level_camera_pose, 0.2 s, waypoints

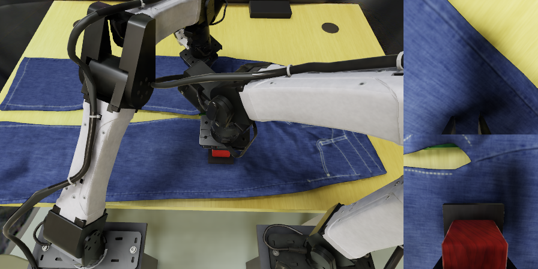R 46 505 285, 1 97 26, 100 0 -4, 43. L 5 525 545, 10 97 23, 77 -22 61, 21. Camera 558, 0 86 52, 100 0 0
R511626321501597526600500496043 L501631386510597523577478561021

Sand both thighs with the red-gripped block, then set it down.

R515630331505597525600496498000 L500633385509597521577480561020
